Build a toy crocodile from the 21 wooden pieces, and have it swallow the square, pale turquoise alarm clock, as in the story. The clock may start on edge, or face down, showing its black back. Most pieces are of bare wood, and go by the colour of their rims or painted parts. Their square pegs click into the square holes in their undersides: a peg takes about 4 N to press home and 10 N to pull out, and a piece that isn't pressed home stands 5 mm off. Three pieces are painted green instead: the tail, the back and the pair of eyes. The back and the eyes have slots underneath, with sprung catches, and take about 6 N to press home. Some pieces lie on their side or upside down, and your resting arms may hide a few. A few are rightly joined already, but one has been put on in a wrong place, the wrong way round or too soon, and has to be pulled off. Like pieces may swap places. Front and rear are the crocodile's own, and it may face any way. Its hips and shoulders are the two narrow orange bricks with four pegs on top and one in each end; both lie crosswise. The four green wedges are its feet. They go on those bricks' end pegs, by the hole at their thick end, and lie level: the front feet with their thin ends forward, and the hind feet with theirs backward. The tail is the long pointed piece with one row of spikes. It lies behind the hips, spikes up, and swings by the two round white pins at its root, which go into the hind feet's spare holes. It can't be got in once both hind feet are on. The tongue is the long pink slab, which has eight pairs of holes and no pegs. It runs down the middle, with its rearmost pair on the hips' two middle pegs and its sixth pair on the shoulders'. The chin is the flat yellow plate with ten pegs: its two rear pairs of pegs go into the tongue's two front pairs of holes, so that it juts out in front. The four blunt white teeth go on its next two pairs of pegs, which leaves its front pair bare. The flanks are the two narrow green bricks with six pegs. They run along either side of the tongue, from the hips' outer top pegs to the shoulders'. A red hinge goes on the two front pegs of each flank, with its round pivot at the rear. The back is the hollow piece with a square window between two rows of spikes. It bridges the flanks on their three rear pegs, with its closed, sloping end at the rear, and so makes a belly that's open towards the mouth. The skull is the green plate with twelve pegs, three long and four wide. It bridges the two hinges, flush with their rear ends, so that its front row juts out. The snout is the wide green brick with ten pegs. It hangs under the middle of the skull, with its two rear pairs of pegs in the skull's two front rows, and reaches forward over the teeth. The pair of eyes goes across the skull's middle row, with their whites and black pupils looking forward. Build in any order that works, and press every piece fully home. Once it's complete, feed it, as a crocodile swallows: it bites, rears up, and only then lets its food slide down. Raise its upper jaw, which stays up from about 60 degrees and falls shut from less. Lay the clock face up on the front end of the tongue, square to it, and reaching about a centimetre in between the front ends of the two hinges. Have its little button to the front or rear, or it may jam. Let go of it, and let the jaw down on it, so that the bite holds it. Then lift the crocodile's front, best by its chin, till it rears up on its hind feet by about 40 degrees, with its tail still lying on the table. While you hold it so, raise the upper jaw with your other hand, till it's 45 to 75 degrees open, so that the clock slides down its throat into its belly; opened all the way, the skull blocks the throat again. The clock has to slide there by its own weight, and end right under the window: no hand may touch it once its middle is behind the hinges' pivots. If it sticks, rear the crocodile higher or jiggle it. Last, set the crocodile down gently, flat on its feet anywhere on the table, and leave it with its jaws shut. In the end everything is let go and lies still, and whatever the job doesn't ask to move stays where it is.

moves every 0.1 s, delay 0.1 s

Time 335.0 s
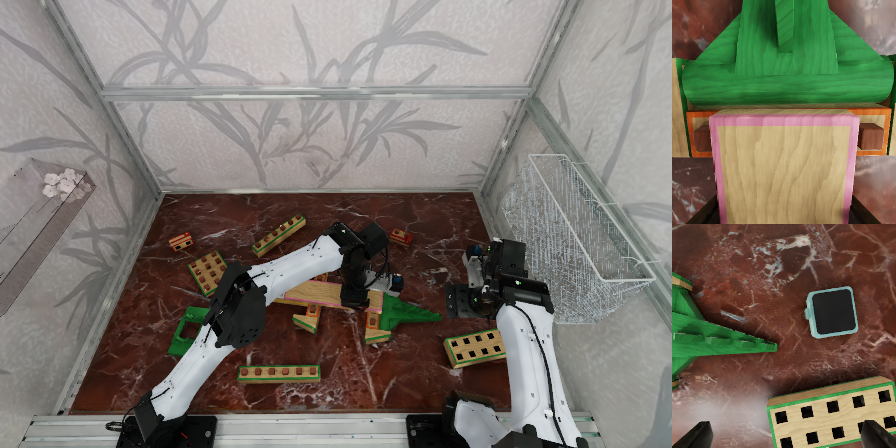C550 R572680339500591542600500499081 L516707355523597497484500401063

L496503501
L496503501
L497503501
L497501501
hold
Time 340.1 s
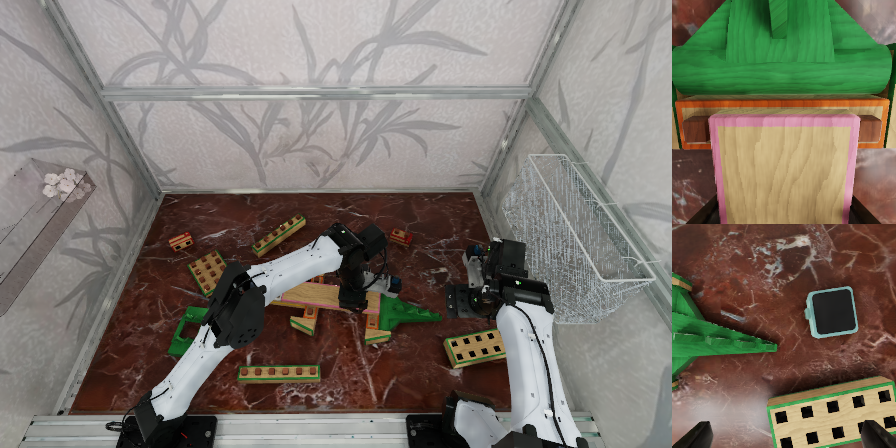C550 R572680339500591542600500499081 L515708354520598496486499401063

hold
L500502500
L501502500499500499490
L502503501498500498490
L501503501
L501503501
L500504500
L500504499
L500504499
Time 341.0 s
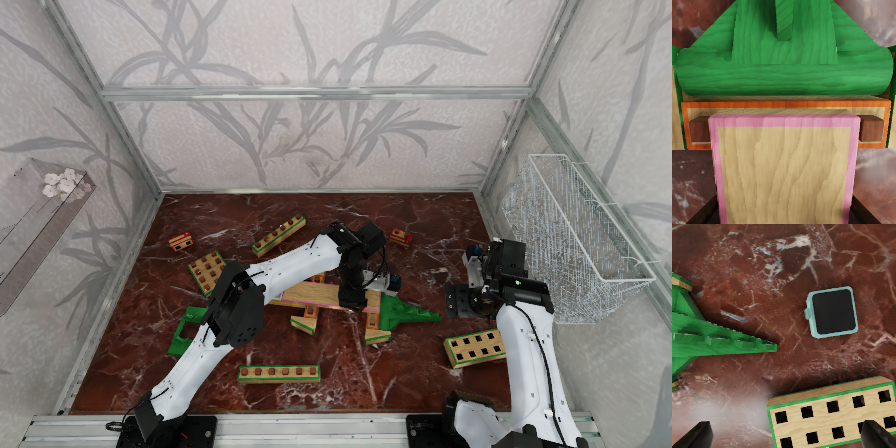C550 R572680339500591542600500499081 L515707355522597495486498401063

L500504499
L500504499
L500504499
L500504499
L500504499
L500504499
L500502499
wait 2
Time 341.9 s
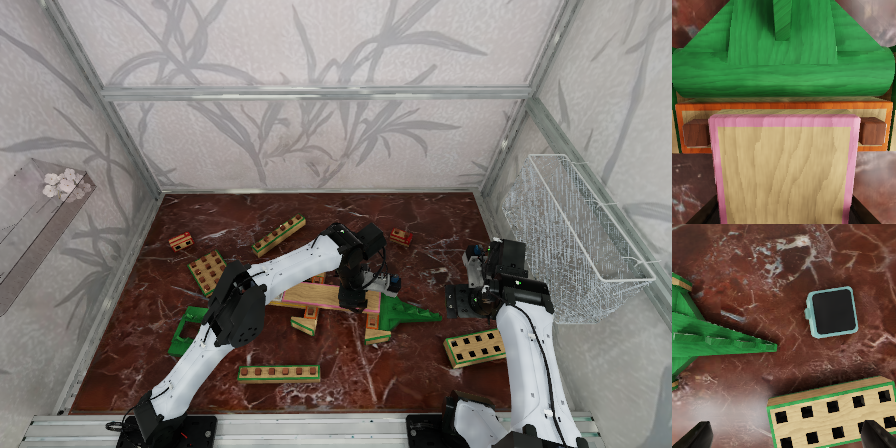C550 R572680339500591542600500499081 L515708355522597494486498401063

hold
L501501500
L501503500501500501490
L501505499
L501507499501500503490
L500506500
L499504500
hold
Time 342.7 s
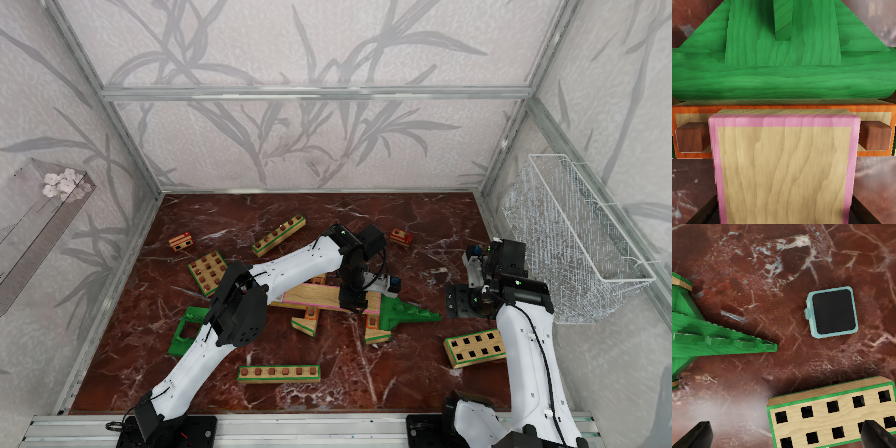C550 R572680339500591542600500499081 L515710355522597494486497401063

hold
hold
L495507498500500504490
L489515495498500506490
L459552483492500523490
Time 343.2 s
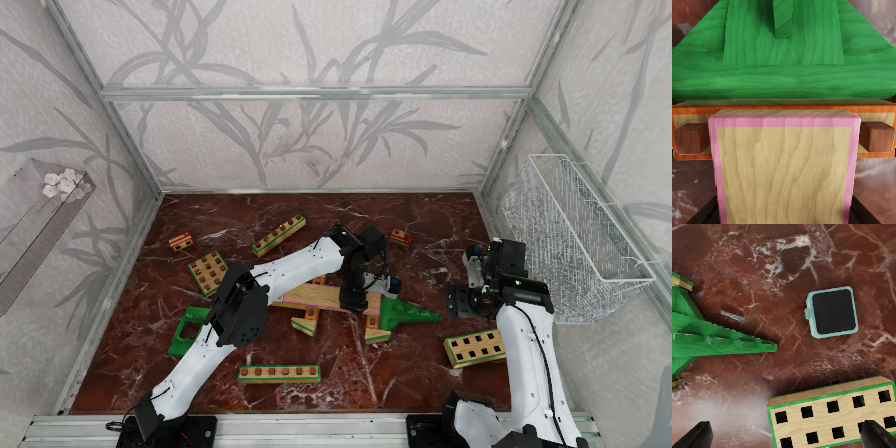C550 R572680339500591542600500499081 L515710355521598495485498401063

L429589470487500539490
L430587470487500539490
L431583471486499537490
L500500500500500500490
L500500500500500500490
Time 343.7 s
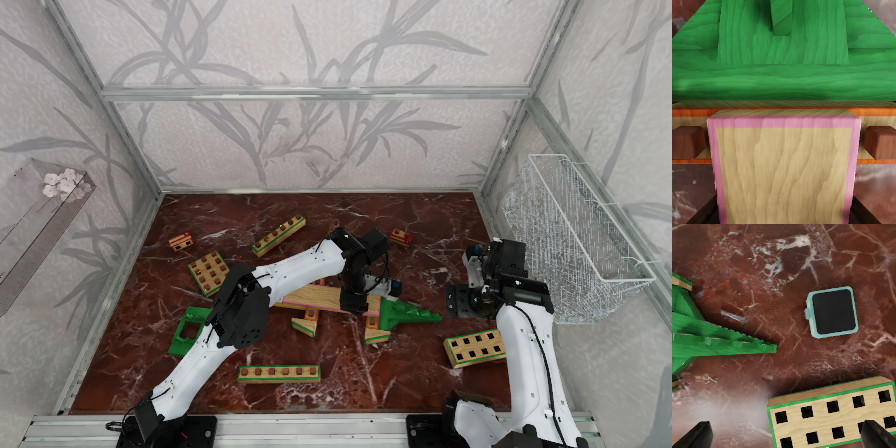C550 R572680339500591542600500499081 L515712355518598497485500401063

L499502499
L498503500
L499499500498500499490
L499495500496499497490
L499495500496499498490
L500495498496500498490
L500495499497500498490
L500496499497500498490
L500496499497500498490
L500496499497500497490
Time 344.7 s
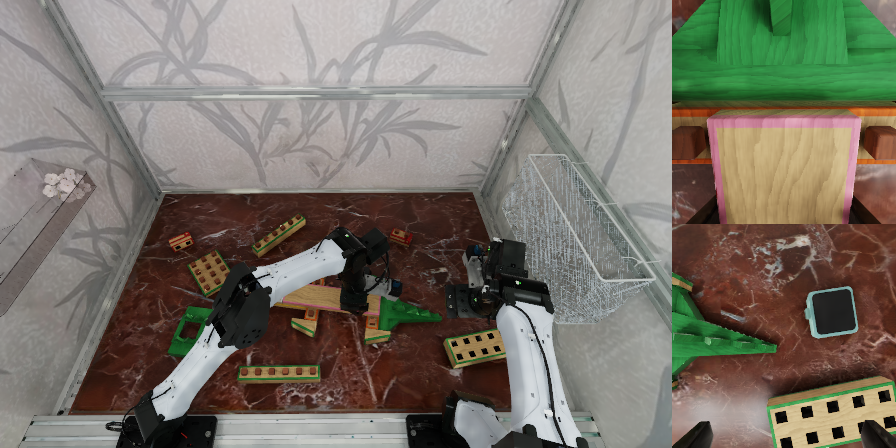C550 R572680339500591542600500499081 L515711355518598497485499401063

L500496499497500498490
L500496498498500498490
L500496499498500498490
L500497498
L500497498
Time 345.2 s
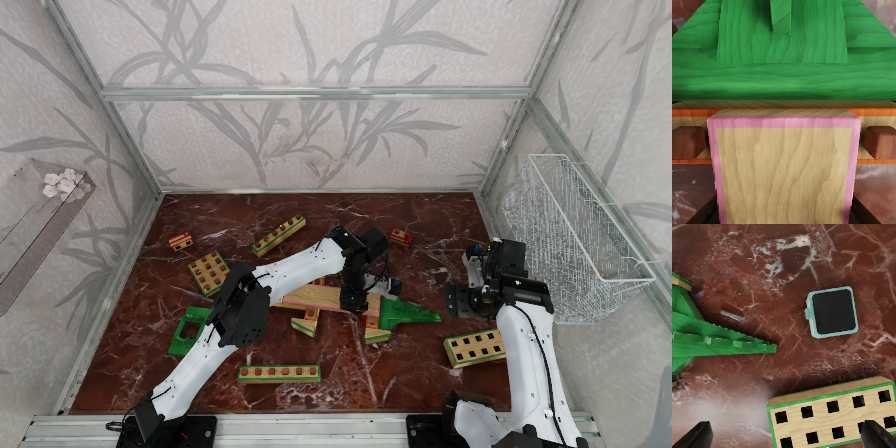C550 R572680339500591542600500499081 L515711355519598496485498401063

L500497498
L500498498
L500498498
L500498498
L500498498
L500499498
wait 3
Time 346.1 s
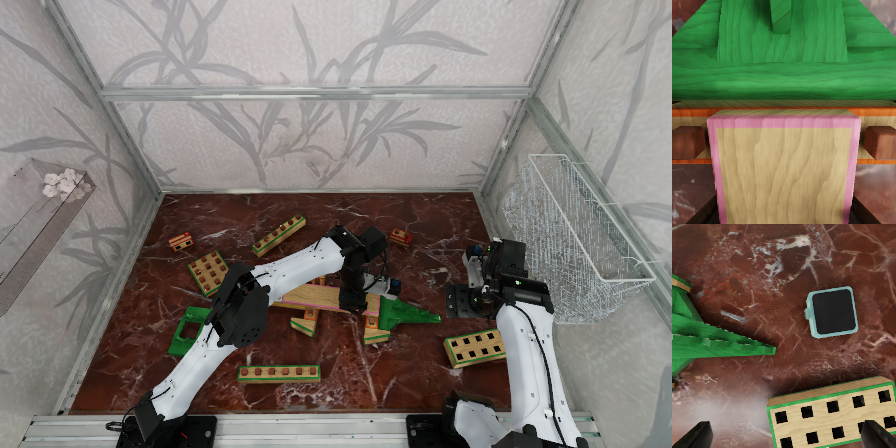C550 R572680339500591542600500499081 L515711355519598495484498401063

hold
L500504500
L498509500500500501490
L498509500499500501520
L498509500499500502520
L498509500499500502518
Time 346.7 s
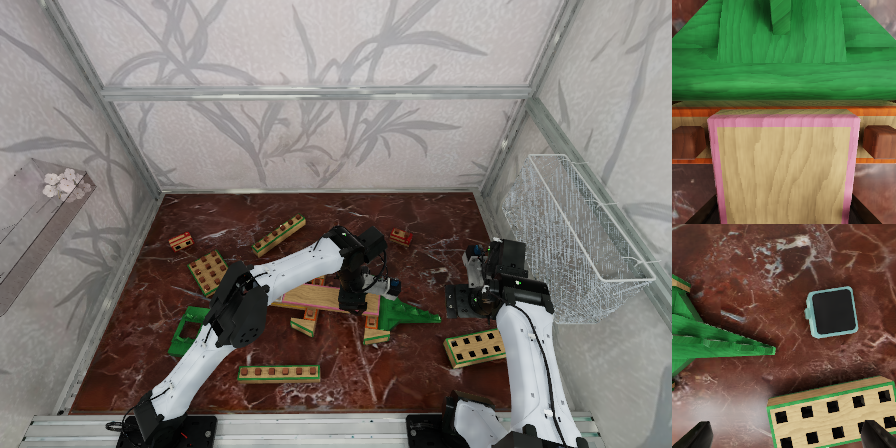C550 R572680339500591542600500499081 L515711354520598493485497401072

L499509503502500503500
L500509503504500503500
L500509504504500504500
L499503505504500504500
L499495506504500503500
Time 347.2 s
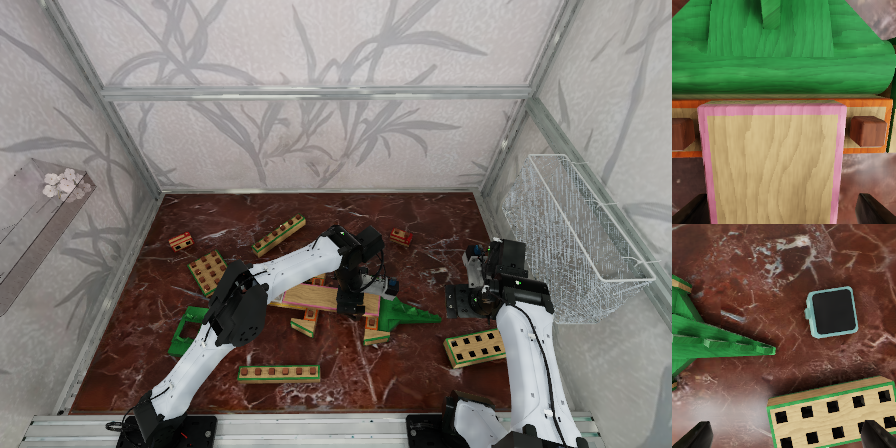C550 R572680339500591542600500499081 L514711353520597491485494401081

L497492505503500503500
L496493502502500503500
L495488502502500503500
L497479504503500502500
L489475496504500501500
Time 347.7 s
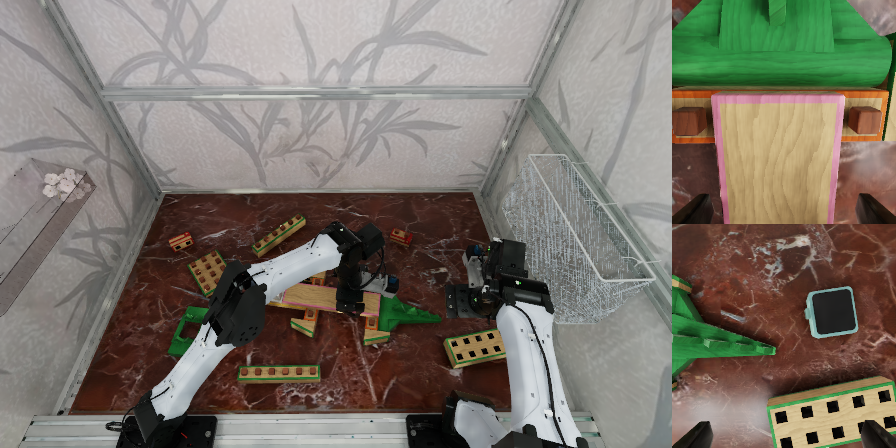C550 R572680339500591542600500499081 L513708354519598492486494401081

L478478485504499502500
L475485482503498503500
L477483483505498502500
L482484485507497500500
L476491478506497502500
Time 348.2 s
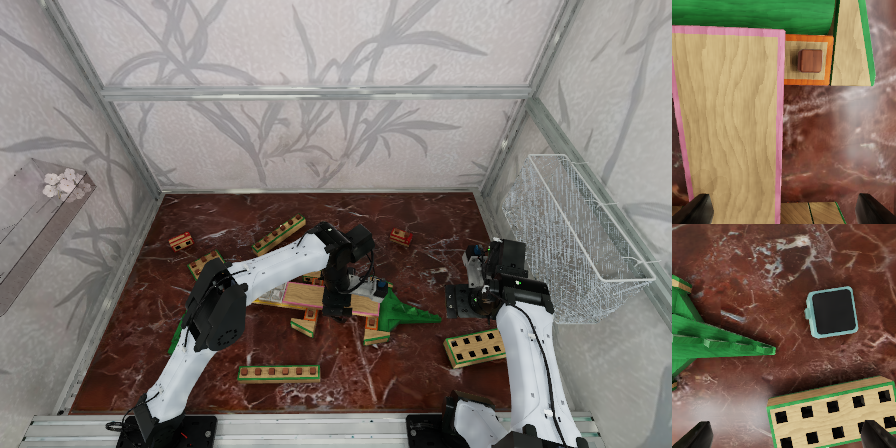C550 R572680339500591542600500499081 L503703347514599491488493401081

L483492483506498501500
L485491484506498501470
L483492483506497501470
L475494476505497503483
L480493481505498503500
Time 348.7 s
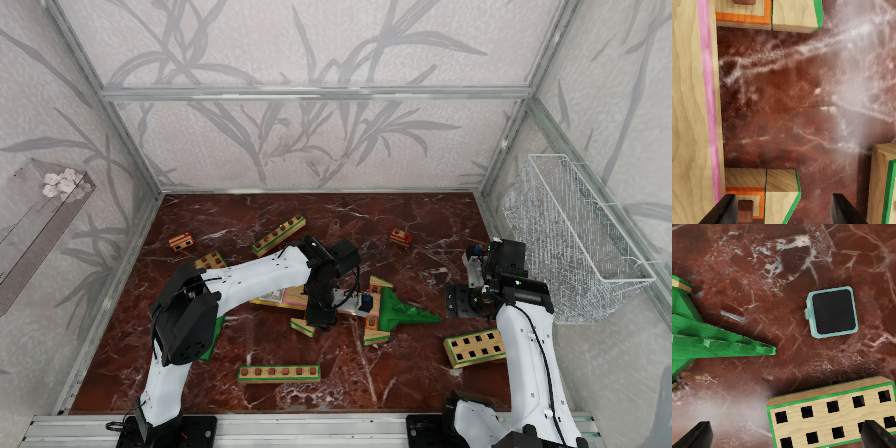C550 R572680339500591542600500499081 L492702337510599492492493401053

L481492482506498502500
L479493482506497503500
L472495475505497504500
L480494482505497503500
L480494481505497503500
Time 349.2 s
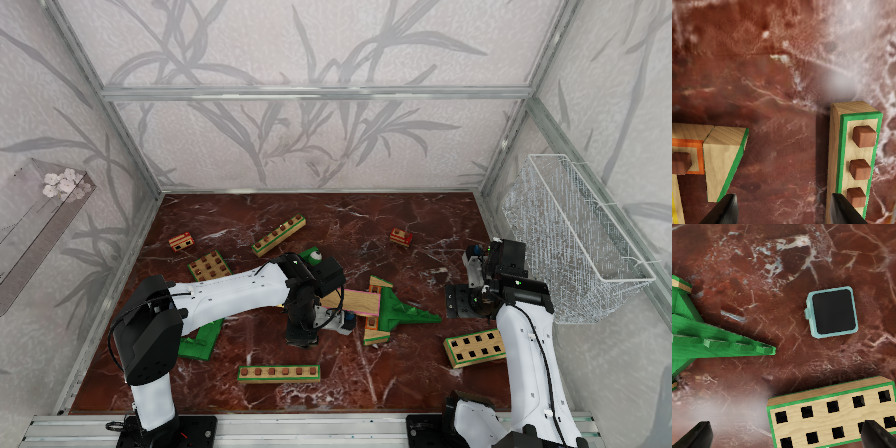C550 R572680339500591542600500499081 L481700327505600494495494400052

L478495480505497503500
L474497477504498504500
L478496481504498503500
L482499486504498502500
L484503488504498502500
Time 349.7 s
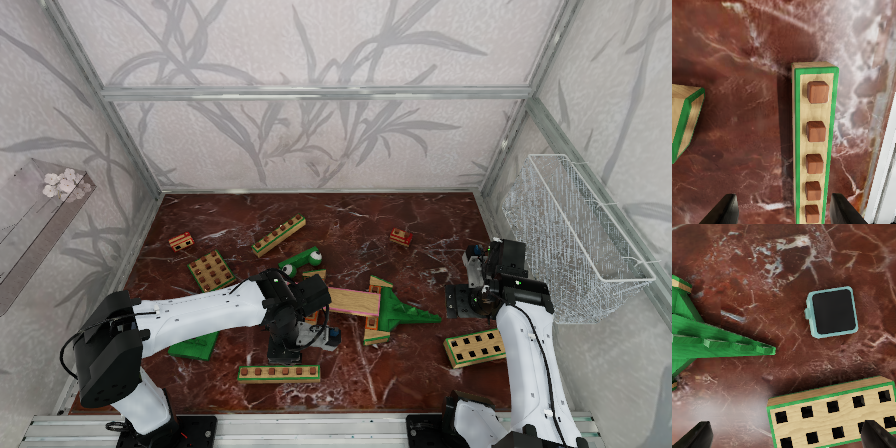C550 R572680339500591542600500499081 L473699318502600496499496400052

L486505490504499502500
L491504494504499501500
L495502497504500501500
L496502498504500501500
L496502497504500501500
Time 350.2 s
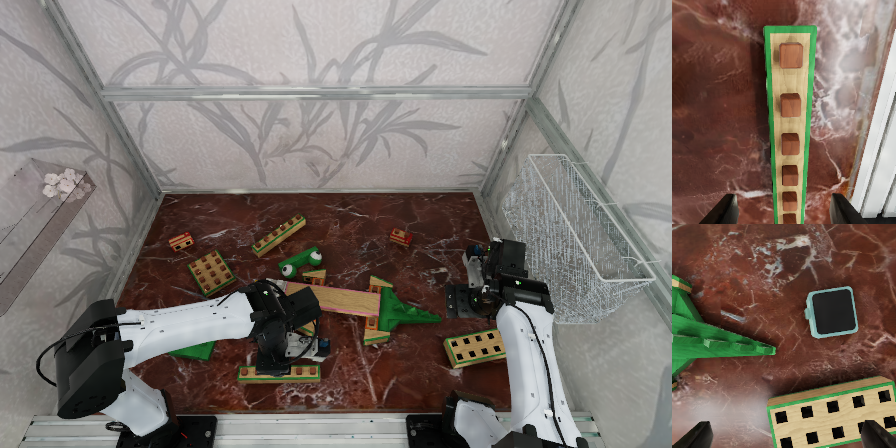C550 R572680339500591542600500499081 L467701313499600496501496400052

L495502497504500500500
L495502497504500500500
L497500499504500500500
L499500501504501500500
L501499503504501500500
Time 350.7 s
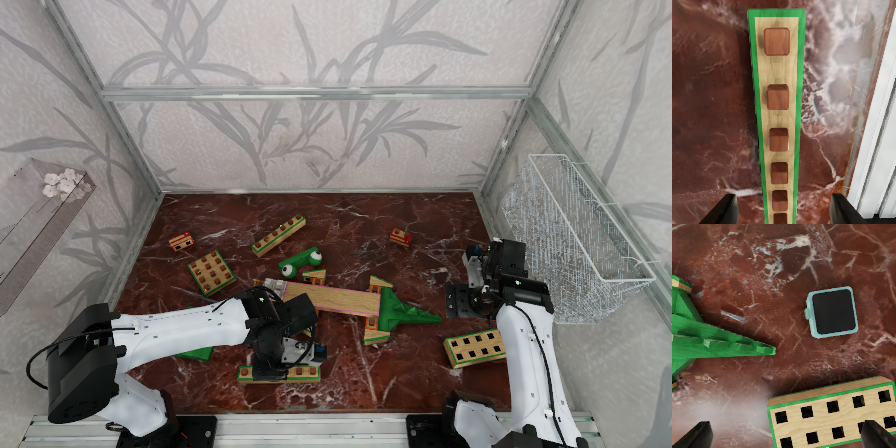C550 R572680339500591542600500499081 L465702311499600496502496400052

L500499503504501500500
L500499503504501500500
L500499503504501500500
L500499502503501500500
hold
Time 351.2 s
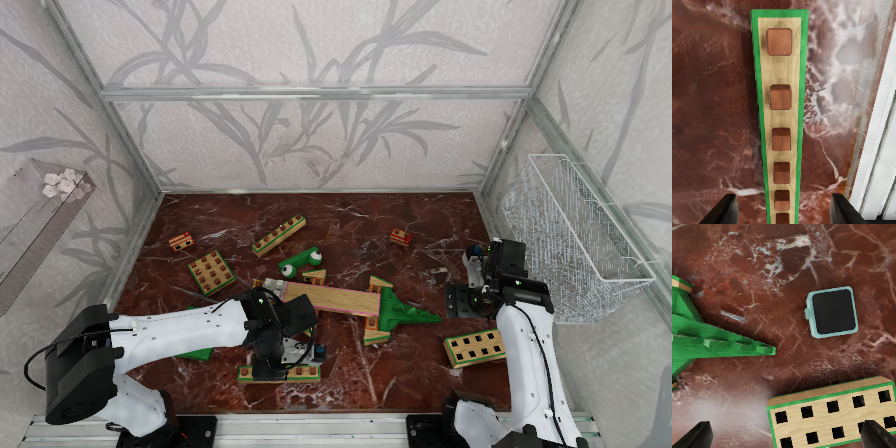C550 R572680339500591542600500499081 L465702311499600498501498400052

hold
hold
hold
hold
L501504500
L501509500
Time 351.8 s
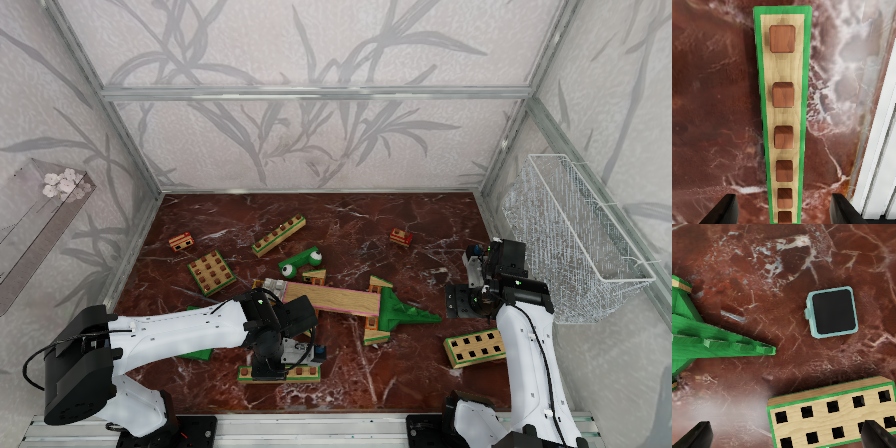C550 R572680339500591542600500499081 L465702312499600500501500400052

L501517501500500499500
L502523501
L503526502501500499500
L504527503
L504526503
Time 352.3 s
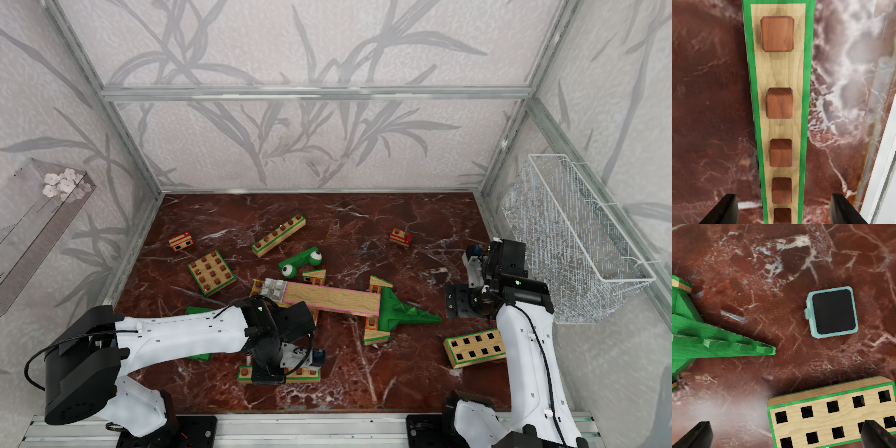C550 R572680339500591542600500499081 L464707311499600500501500400052

L504524502
L505518502
L504514502
L503510502
L501509501
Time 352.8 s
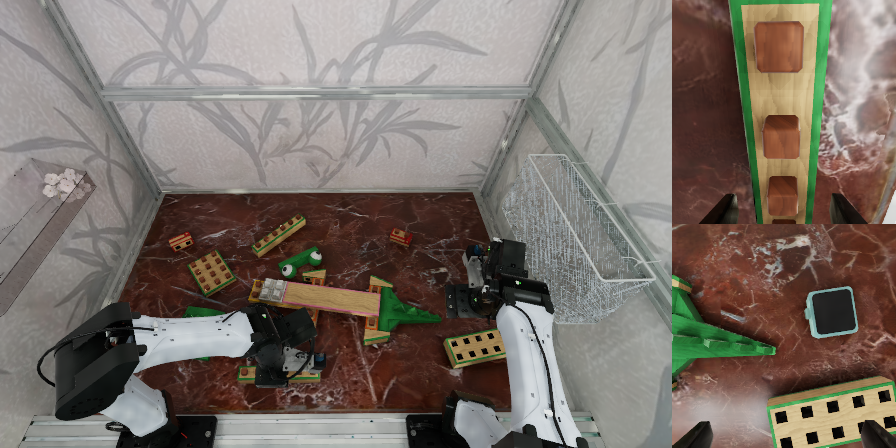C550 R572680339500591542600500499081 L465714312501600502501502400052

L500508500
L499508499
L498507499
L498507499
L498505499498500502460
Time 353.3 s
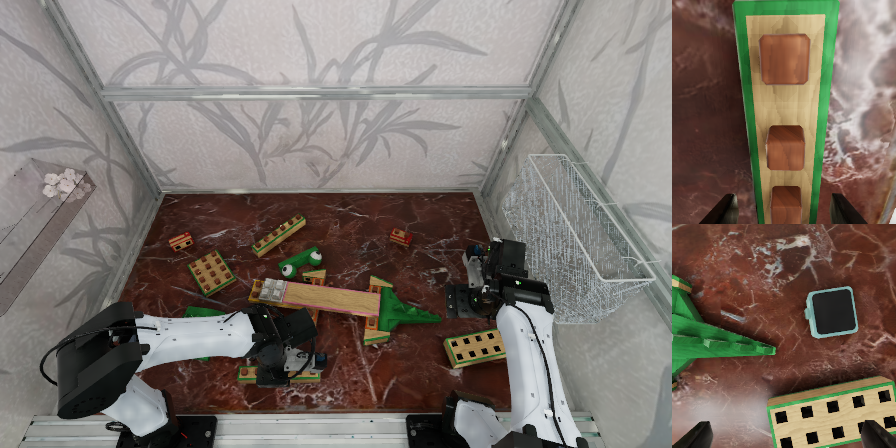C550 R572680339500591542600500499081 L466715312501600502501502400052

L499502500499500501460
L498497499499500501466
L497494498499500501470
L496485498499500501470
L496476498498500502470
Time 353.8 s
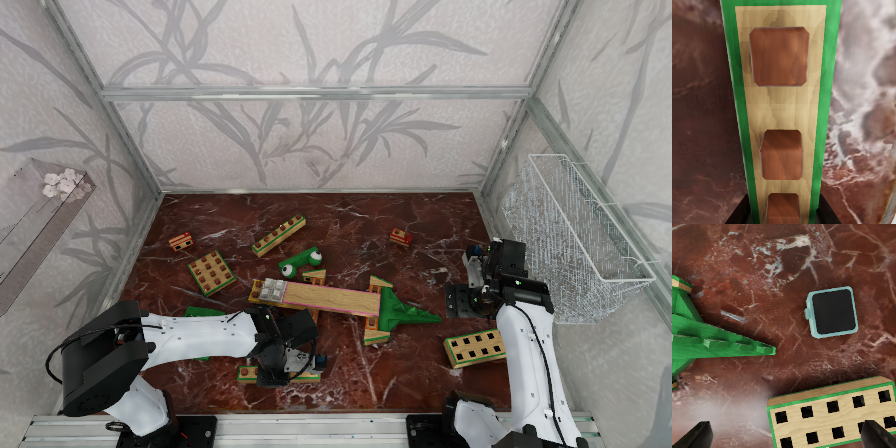C550 R572680339500591542600500499081 L465715312500600501501501400031

L505461506498501502490
L517448516499503500490
L528452525501504498490
L527466527500505500490
L521480525498506503490
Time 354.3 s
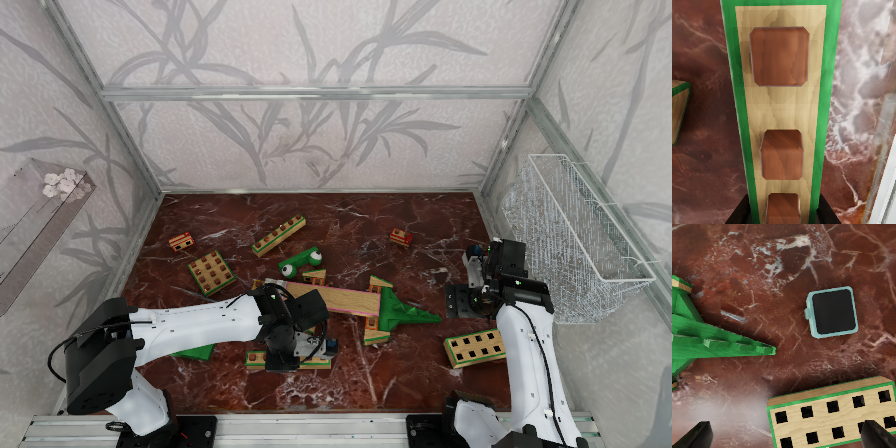C550 R572680339500591542600500499081 L473702317502600502499502400031

L520488526497507504490
L524488529498507502490
L526490529499507501490
L527491529499507501490
L527491529499507501490
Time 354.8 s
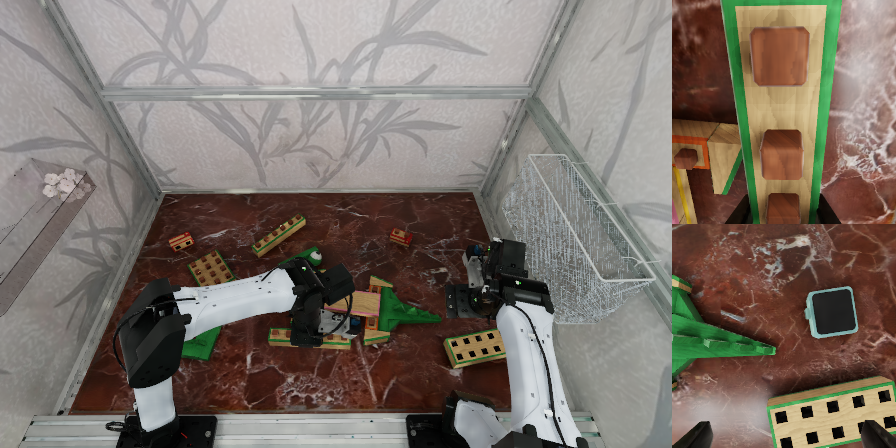C550 R572680339500591542600500499081 L485700328499600501494500400031

L524491528498507501490
L522490527499506501490
L518489523499505501490
L516489520499505500490
L512490516500504500490
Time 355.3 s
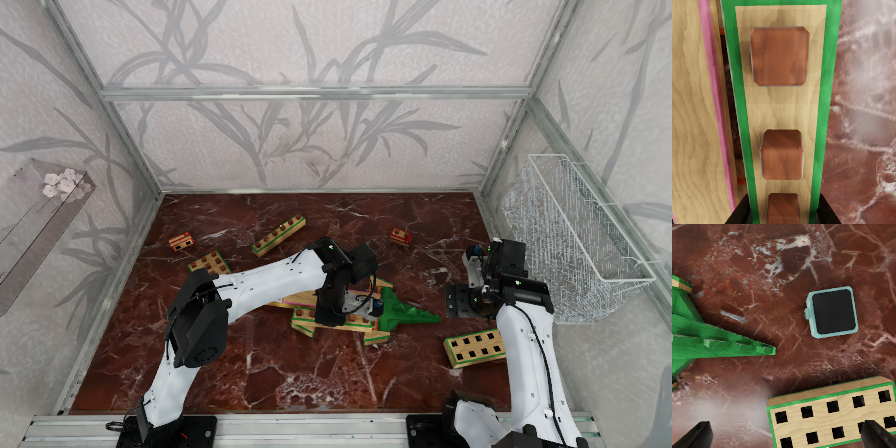C550 R572680339500591542600500499081 L498699339500600501488501401031

L508491513499503500490
L504492510
L501497508
L499501506
L498504504
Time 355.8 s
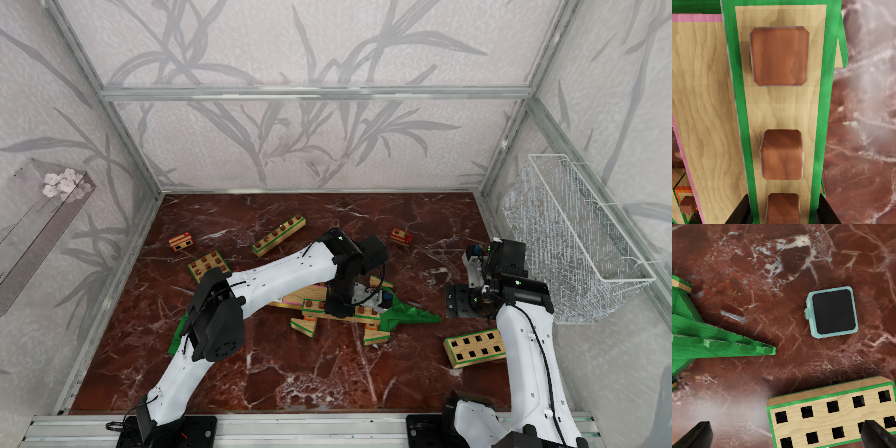C550 R572680339500591542600500499081 L502698343501600501486501401031

L499504504499502500490
L500505505
L500506505
L499506505
L499505504
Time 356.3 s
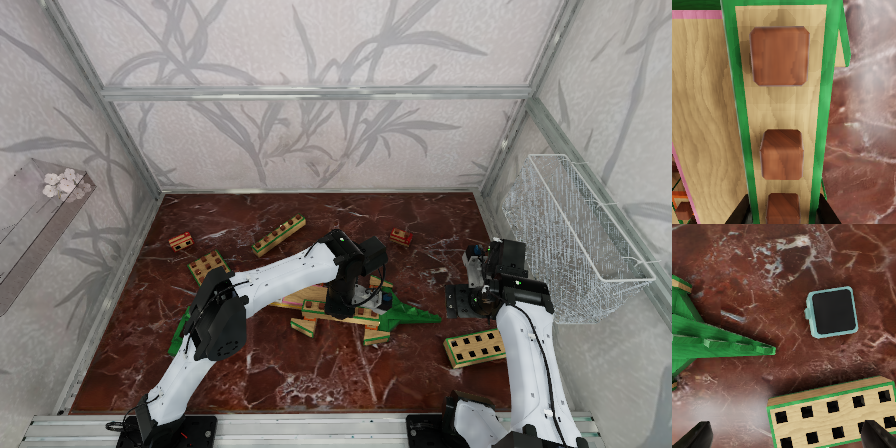C550 R572680339500591542600500499081 L502700343499600501485501401031

L498503504
L498501504
L498501504
L498501504
L498501503
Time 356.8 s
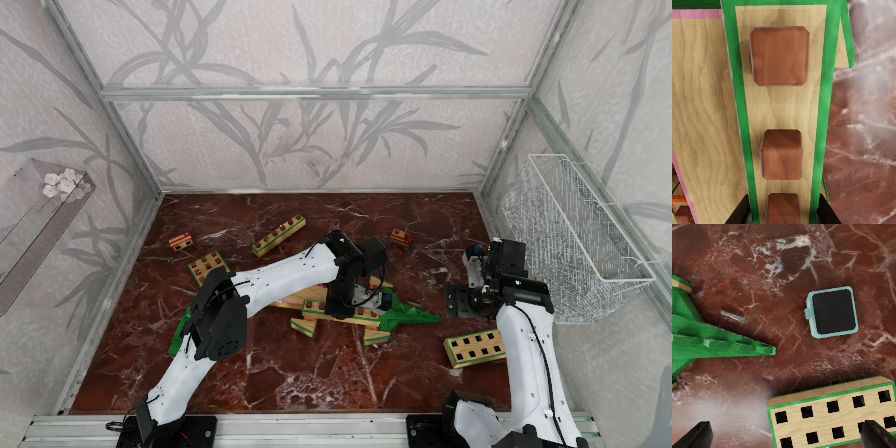C550 R572680339500591542600500499081 L502700343499600501485501401031

hold
hold
L502499499
L502499499
L502499499
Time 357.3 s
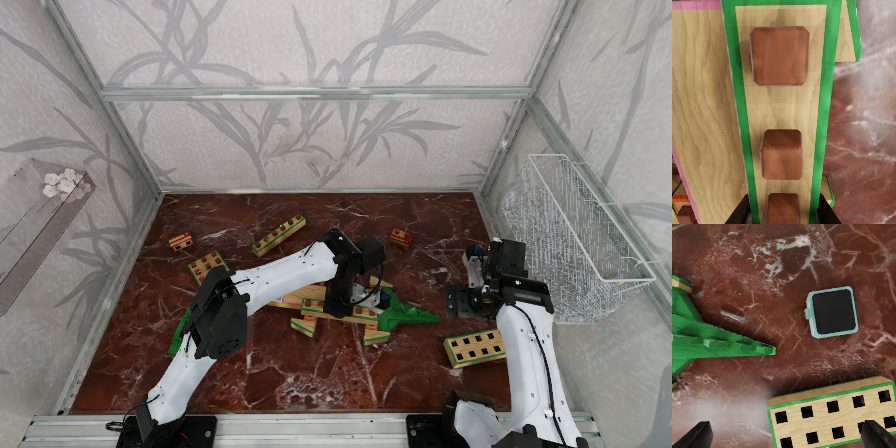C550 R572680339500591542600500499081 L501701344499600500484500401031

L502499500
L502498500
L502498500
L502498500
L502498500
L502501500
L502505500502500500490
L501506500
L500509499
L498511498
L497511497
